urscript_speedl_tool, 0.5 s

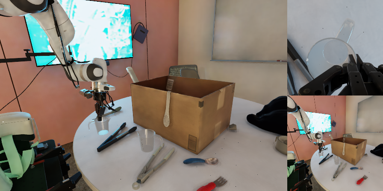R -279 385 830, -8 98 -18, -54 11 84, 7. Camera 460, -1 29 96, 100 5 0

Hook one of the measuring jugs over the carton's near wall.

speedl(in_tool([0.008, -0.009, -0.065, -0.06, 0.03, 0.21]), a=5)
rq_move(255)
